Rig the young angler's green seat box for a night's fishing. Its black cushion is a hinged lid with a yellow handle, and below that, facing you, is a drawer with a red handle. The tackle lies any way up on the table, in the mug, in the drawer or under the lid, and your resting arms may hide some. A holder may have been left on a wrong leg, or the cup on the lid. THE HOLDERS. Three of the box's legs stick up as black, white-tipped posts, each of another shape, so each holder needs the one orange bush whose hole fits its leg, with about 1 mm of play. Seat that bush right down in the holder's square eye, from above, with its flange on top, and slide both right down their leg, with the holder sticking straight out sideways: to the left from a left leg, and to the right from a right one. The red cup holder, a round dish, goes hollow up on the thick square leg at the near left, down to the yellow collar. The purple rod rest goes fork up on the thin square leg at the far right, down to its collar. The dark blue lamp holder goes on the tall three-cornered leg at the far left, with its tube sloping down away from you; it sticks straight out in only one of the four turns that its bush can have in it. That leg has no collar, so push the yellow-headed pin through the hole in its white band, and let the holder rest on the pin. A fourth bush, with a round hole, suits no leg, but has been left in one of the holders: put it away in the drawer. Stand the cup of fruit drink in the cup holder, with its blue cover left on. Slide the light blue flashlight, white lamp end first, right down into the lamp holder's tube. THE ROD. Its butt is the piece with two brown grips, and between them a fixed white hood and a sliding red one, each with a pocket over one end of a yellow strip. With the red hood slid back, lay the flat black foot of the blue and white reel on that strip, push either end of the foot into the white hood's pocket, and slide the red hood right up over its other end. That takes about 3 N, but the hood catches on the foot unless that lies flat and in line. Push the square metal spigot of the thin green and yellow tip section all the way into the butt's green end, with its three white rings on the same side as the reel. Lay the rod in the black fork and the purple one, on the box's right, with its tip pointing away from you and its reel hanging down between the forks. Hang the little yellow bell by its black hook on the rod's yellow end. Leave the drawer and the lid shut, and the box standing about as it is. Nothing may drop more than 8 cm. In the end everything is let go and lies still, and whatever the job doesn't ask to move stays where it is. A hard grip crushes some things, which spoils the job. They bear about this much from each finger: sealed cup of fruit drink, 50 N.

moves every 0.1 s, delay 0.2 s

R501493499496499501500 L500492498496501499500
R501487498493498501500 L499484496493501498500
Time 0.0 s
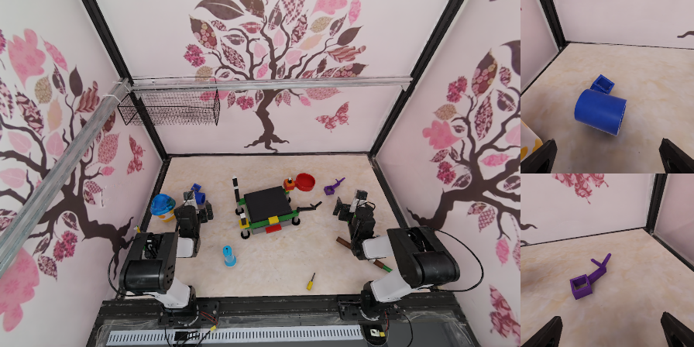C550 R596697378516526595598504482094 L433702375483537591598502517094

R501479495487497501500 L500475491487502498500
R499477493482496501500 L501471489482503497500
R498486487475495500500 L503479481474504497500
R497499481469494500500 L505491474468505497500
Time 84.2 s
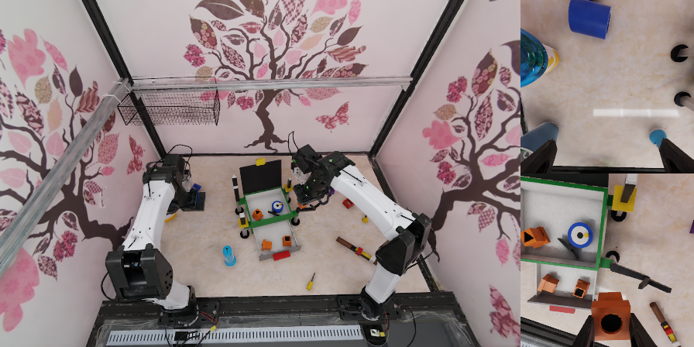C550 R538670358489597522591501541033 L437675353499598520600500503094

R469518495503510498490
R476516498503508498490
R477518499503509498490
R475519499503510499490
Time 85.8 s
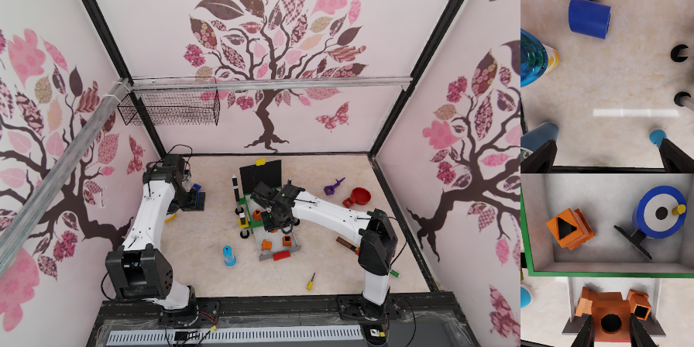C550 R514693346491597521596502529033 L437675353499598520600500503094

R504519508504503498490
R504517508504503498490
R504516508504503498490
R505518507503503497490
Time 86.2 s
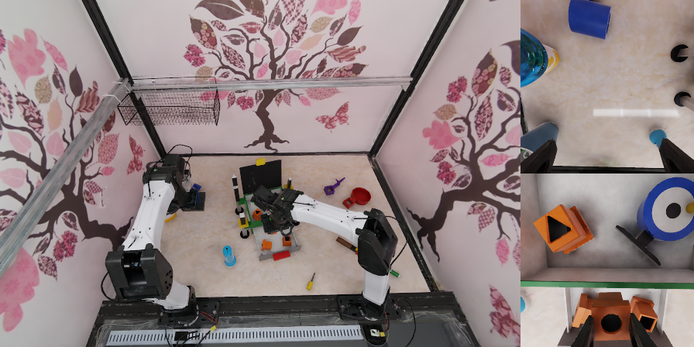C550 R513697346490597522596503529033 L437675353499598520600500503094

R506518507503503497490
R505517507503503497490
R506516506503503496490
R507513506502503496490
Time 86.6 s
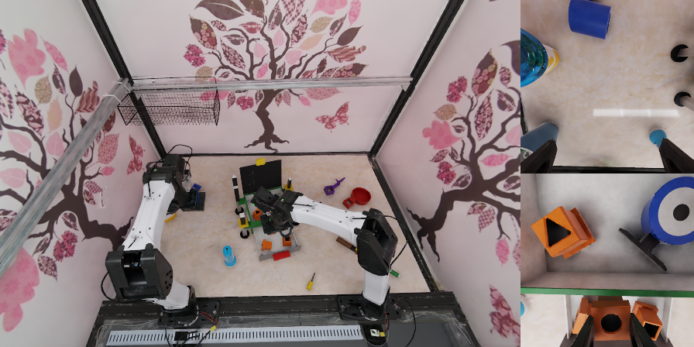C550 R512699347489597523596504529033 L437675353499598520600500503094

R507513506502503496490
R507513505502503496490
R508513505502503496490
R507511504502503496490
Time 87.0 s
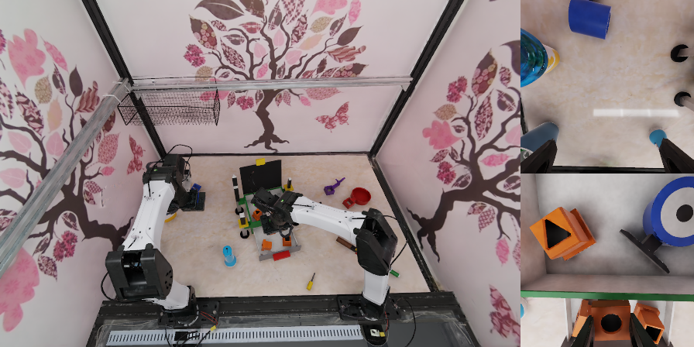C550 R512700347489597524596504529033 L437675353499598520600500503094

R505506504502502497490
R502501503
R501499502
hold
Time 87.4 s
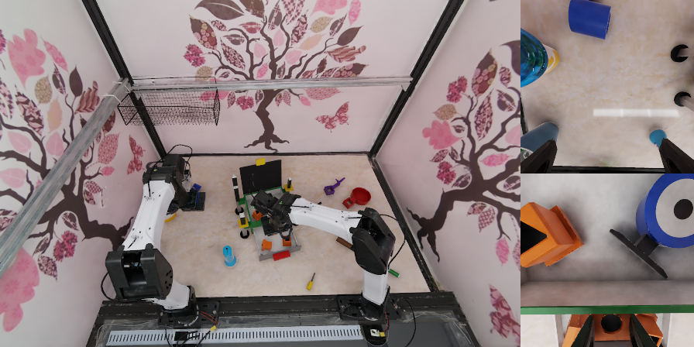C550 R514703348493597525596500527033 L437675353499598520600500503094

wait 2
R500504500
R500508500
R500511500500499499490
R499511501
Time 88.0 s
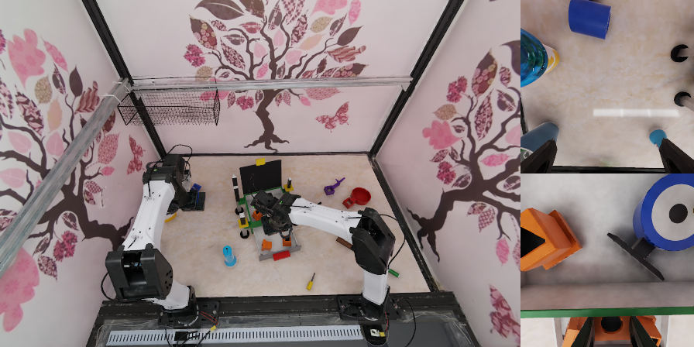C550 R514703348493596526596499527033 L437675353499598520600500503094

R499508501
R499507501
R499508501
R499507501
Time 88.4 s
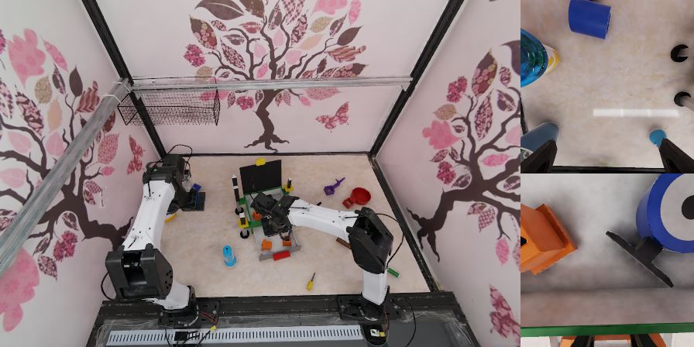C550 R514706348494596526596499527033 L437675353499598520600500503094

R499506500
R499503500
hold
R500500501
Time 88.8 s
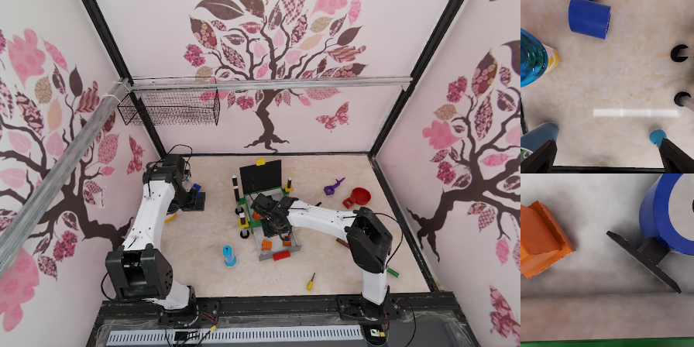C550 R514708348494596526596499527033 L437675353499598520600500503094

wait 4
R500500500500500500529
R500499500500500500529
R500499500500500500525
hold
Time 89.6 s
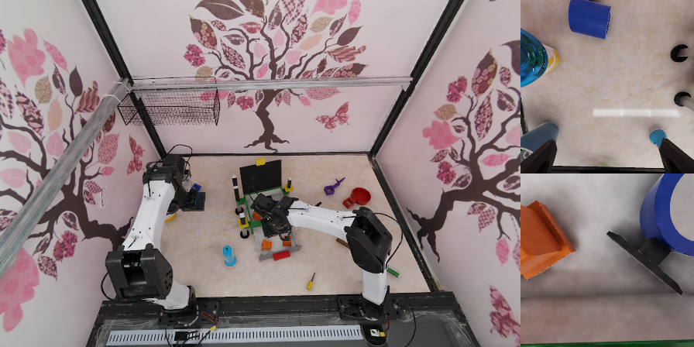C550 R514708348494596526596499527048 L437675353499598520600500503094

hold
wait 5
R499485498501500501500 L507498491500500501460
R499470496501501502500 L513496481500500501460
R499461495502501503500 L516495475500500501466
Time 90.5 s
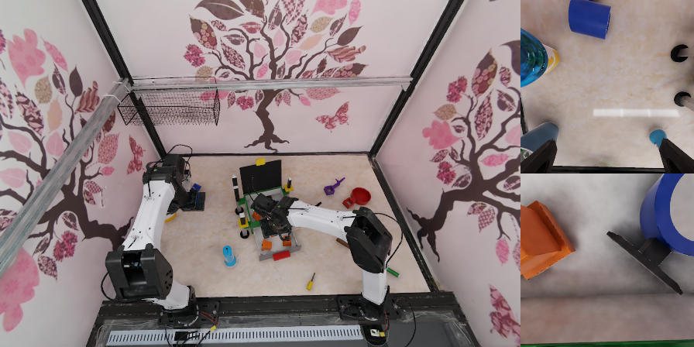C550 R514708348494596526596499527061 L437675353499598520600500503084

R513462495501501503500 L522492469501499501487
R530467493499501502500 L525492467501498501493
R538474493498501500500 L526494467
R546481493 L528497469500497500500
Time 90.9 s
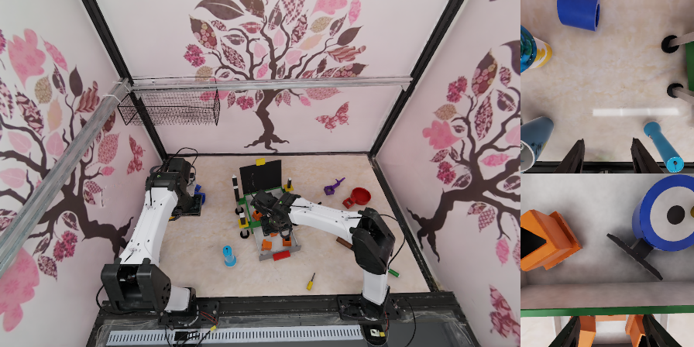C550 R515701348494596527596499527061 L444673347499598522600501500042

R546485492497499500500 L529499471499496500500
R543486491497498501500 L529501473499496501500
R541484492498498502500 L531503479500495501500
R539483493499498503500 L533506484500494501500
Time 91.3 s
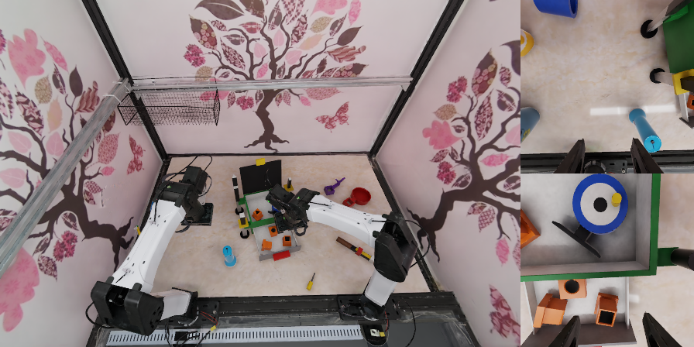C550 R529696348496597526597497525061 L455672338501597523600500497041

R540485492499498502500 L535508488501493500500
R540485492499497502500 L536509492502493500500
R539486492498497502500 L537510496502493500500
R539486492498497502500 L539510500502493500500
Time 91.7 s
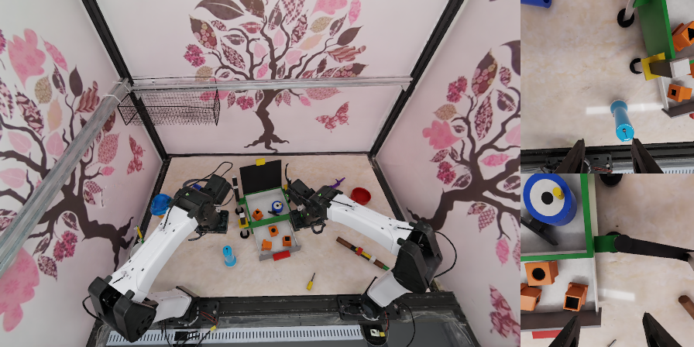C550 R542691348496596526597498524061 L468672332502597524600500495041

R526491491498497502500 L526507502502493500500
R526491490498496502500 L528505504503493499500
R529491490498496502500 L533503505505494498500
R536488491498497502500 L541504504505496498500
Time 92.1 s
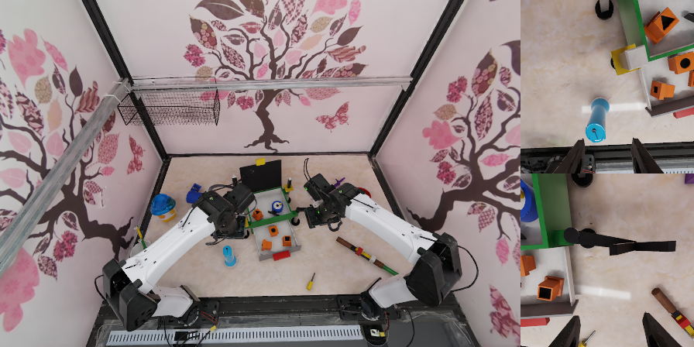C550 R554687348496596526597498524061 L479676330501597523600500496041

R539484492500497503500 L545506504504496498500
R537483493500496503500 L544507505504495498500
R535484493500496503500 L543508506504495498500
R534485493499495502500 L543510505503496498500
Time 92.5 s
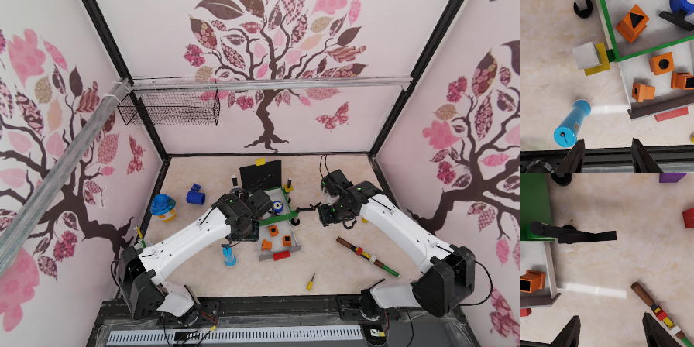C550 R566683348496596527597498523061 L492679329501597524600500497041

R533484494500495503500 L543510505503496498500
R533481496501494503500 L543510505503496498500
R533479497502494503500 L544511505503496498500
R532479497503494503500 L544511505503497498500
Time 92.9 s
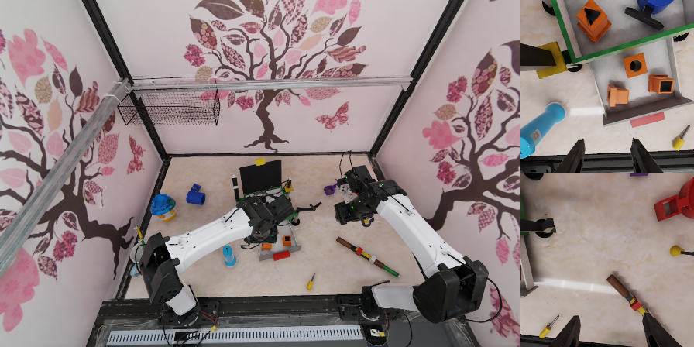C550 R580681348497597525598497521061 L505683329502597524600499497041

R531481496503494502500 L543511505503497498500
R523485496502494502500 L539512508503497499500
R514488497502493502500 L534511509503497499500
R507491498501493503500 L528510510502497500500
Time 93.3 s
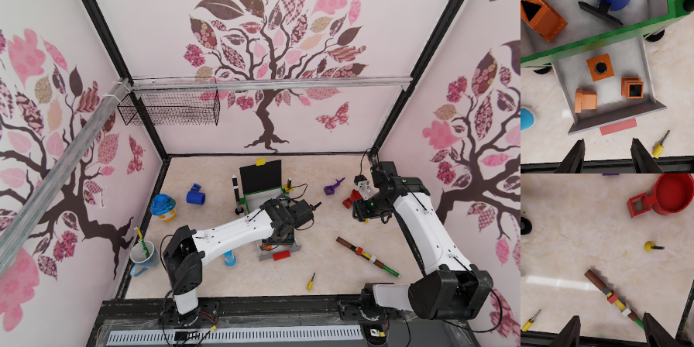C550 R594677348498597525598496521061 L519687330504597525600497498041

R505494499501495503500 L523508508502497500500
R502495500501496504500 L517505506502498501500
R498496500501497504500 L508508504502498502500
R495496500501497504500 L502510504502499502500
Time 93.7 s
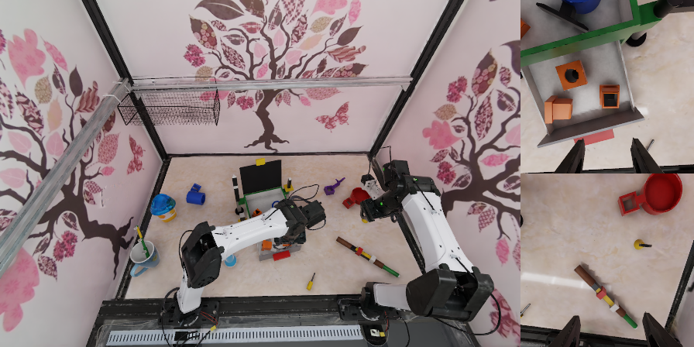C550 R599675348498597525597495525061 L528691332504597525600496499041

R494495501502498504500 L499512504501499503500
R494495501502499504500 L498514504501499503500
R494495501502499504500 L497517503500499504500
R495495501502500503500 L496518503500499505500
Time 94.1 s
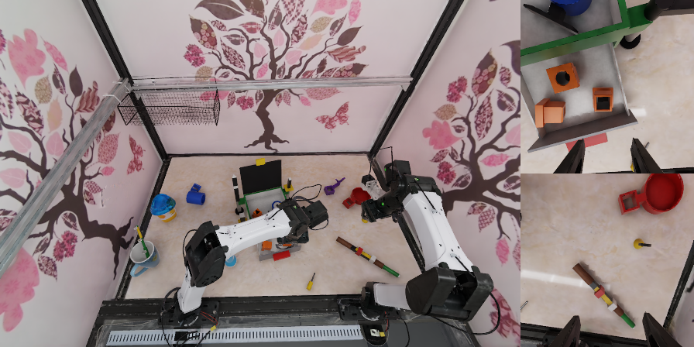C550 R599675347498597524596496527061 L530692333505596526600495499041

R497497500 L496518503500499505500
R499498499 L496515503500500504500
L496512502501500504500
L496510502501500504500
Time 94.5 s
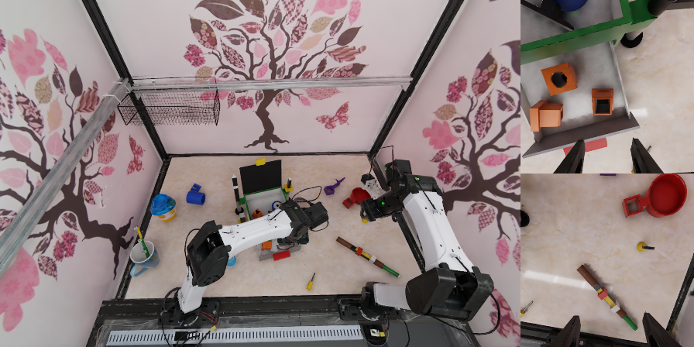C550 R598675348495597525596498527061 L531694333504597525600496499041

L496509502501499504500
L495509502501499504500
L495509502501499504500
L496508501500500503500
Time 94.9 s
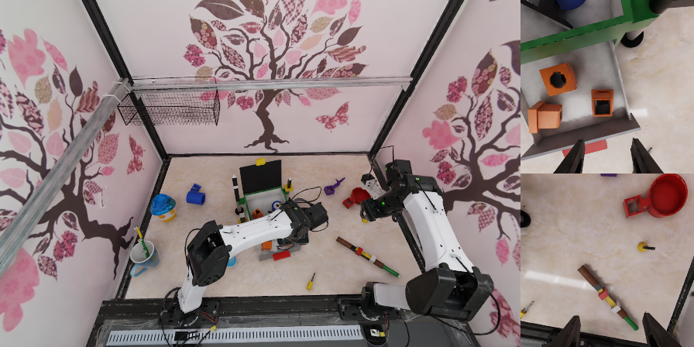C550 R598674348494597526596498527061 L531695333504597526600496499041

L497505501
hold
hold
hold
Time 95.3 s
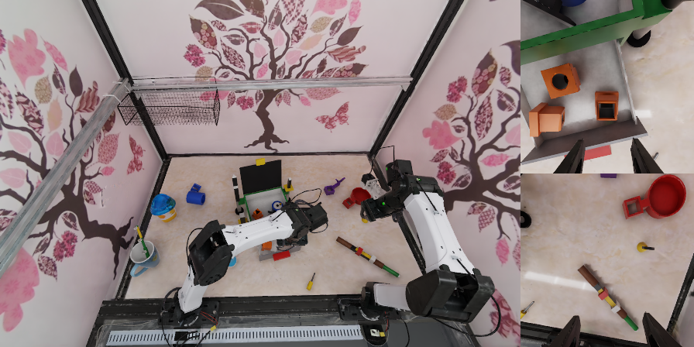C550 R598674348495596526596498527061 L530697333501597526600499500041

hold
L498509506
L497517510
L497519511
L501519510
L505516506
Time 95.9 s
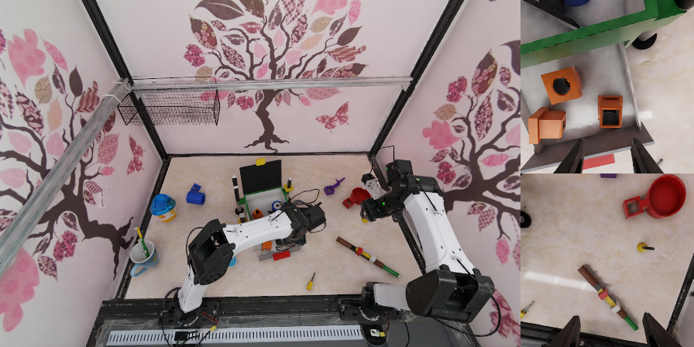C550 R598674348495596526596498527061 L528700335500597526600500501041

L506514504
L505512504
L505510504
L504507503
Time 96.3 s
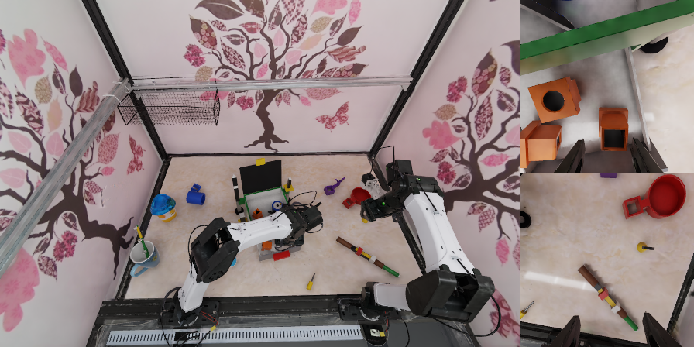C550 R598674348495596526596498527061 L528705336500597526600500500041

L503507502
L502507501
L502509502
L502508502
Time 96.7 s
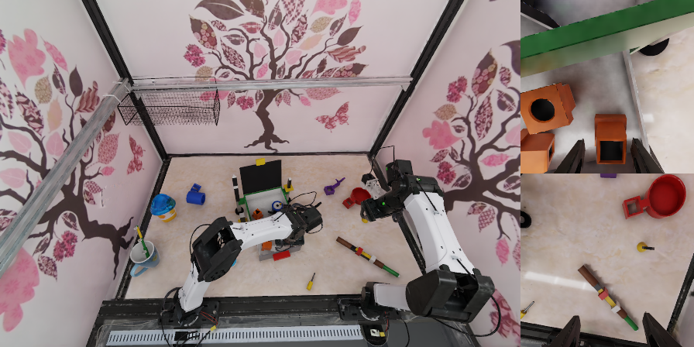C550 R598674348495596526596498527061 L529708337501597526600499500041

L502506501
L502503500
L502501500
hold
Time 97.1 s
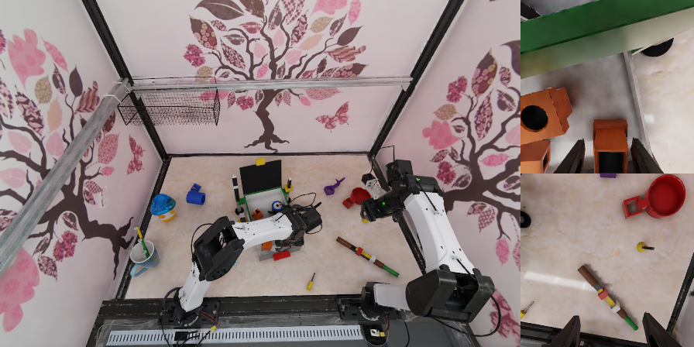C550 R598674348495596526596498527061 L529710338501596526600499500041

hold
L501501500499501500460
L501500500499501500460
L501500499499500500476
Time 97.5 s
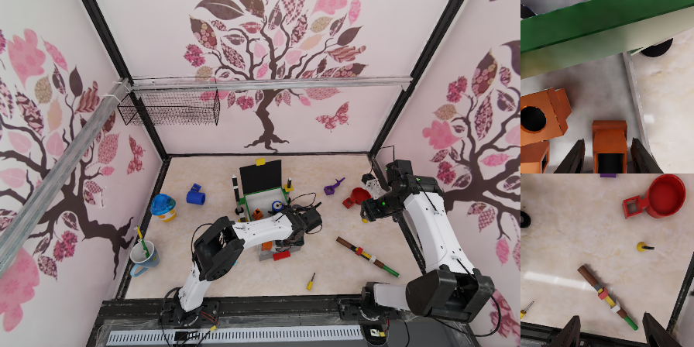C550 R598674348495596526596498527061 L529711338501596526600499500033

L501499499499500500476
L501499500499500500476
hold
hold
hold
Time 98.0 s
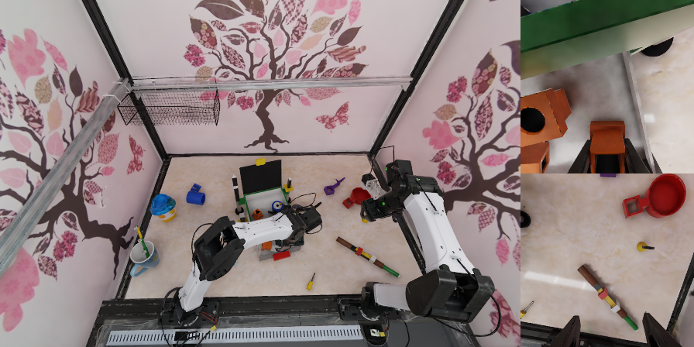C550 R598674347495596526596498527061 L529711338501597526600500499025

hold
hold
R494497500498501505500 L502484500501500498490
R488495499497503509500 L502470500502500497490
R487495499497502509500 L502470501502500497490
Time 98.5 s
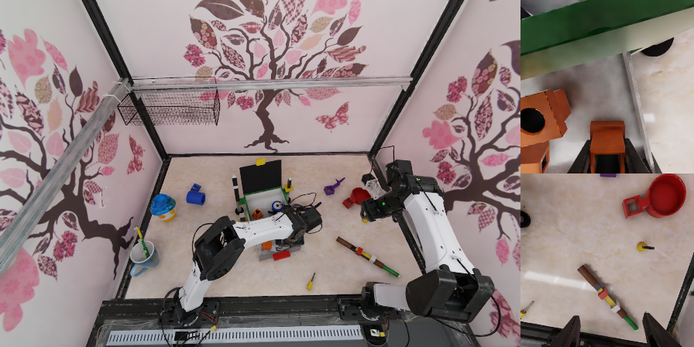C550 R598674347495596526596498527061 L529711338501597525600500500025

R479490500497502515500 L500468500502500497490
R472486500496502520500 L498467499
R465483499495503525500 L497463498502500498490
R460482497494503527500 L498460499503500497490
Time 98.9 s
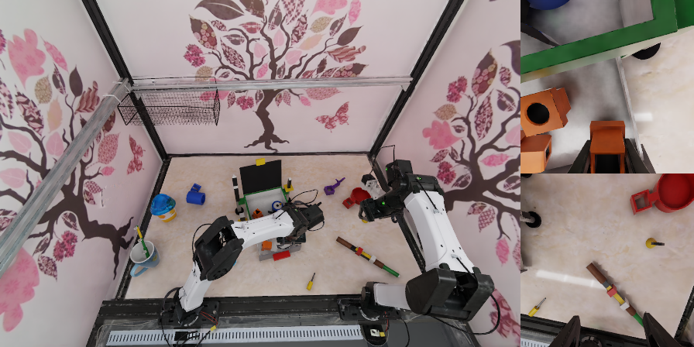C550 R595673346488597523597507524061 L530706338501597525600499499025

R457482495493502528500 L497459498503500497490
R454481495492502529500 L495460498502500497490
R453480494492501530500 L494465497502500495490
R452480493491501530500 L492469496501500493490
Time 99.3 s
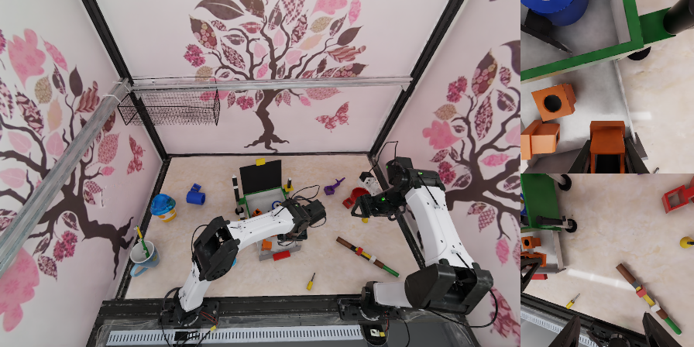C550 R586670345467593519594529519061 L531700338501597525600499499025

R452480492491501531500 L490471496500500486490
R453481491491502531500 L488474496500500480490
R455478493493502531500 L489473497500501475490
R456477493495502530500 L494469499500501472490
